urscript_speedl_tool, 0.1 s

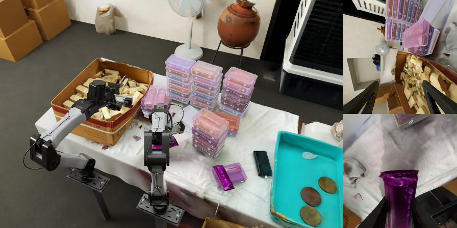R -28 1088 828, 16 98 9, 46 1 -89, 43. L -249 881 982, 47 39 79, -5 91 -41, 88. Camera 1200, 0 72 69, 100 0 0

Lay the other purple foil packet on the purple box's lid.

speedl(in_tool([0.087, 0.111, 0.003, -0.10, 0.07, 0.58]), a=5) # right
rq_move(150) # right
speedl(in_tool([0.000, 0.000, 0.000, 0.00, 0.00, 0.00]), a=5) # left
rq_move(12) # left
